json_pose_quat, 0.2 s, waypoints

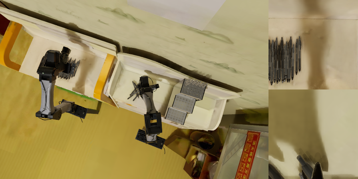R 324 -127 19, 16 12 -98, -76 -62 -20, 41. L 271 359 311, 45 2 -89, 3 -100 0, 92. Camera 112 -140 1508, 13 5 -99, 36 -93 0
{"right": {"position": [0.324, -0.127, 0.019], "rotation": [0.091, -0.899, 0.427, -0.045], "gripper": 0.041}, "left": {"position": [0.271, 0.359, 0.311], "rotation": [0.005, -0.972, -0.016, -0.233], "gripper": 0.092}}

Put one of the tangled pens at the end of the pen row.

{"right": {"position": [0.322, -0.127, 0.016], "rotation": [0.090, -0.901, 0.422, -0.037], "gripper": 0.040}}
